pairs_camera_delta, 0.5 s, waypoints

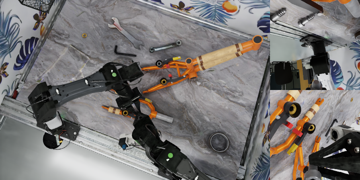R 24 112 981, -26 -50 83, -42 -71 -56, 39. L 11 91 1014, 45 75 49, 86 -51 -1, 12. Camera 1181, 0 -25 -97

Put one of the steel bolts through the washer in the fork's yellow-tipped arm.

R: position x=+0 y=+4 z=+10 rotation rx=-0.4 ry=+0.6 rz=-1.0 grip=+1 | L: rotation rx=+0.0 ry=+0.0 rz=+0.0 grip=-12
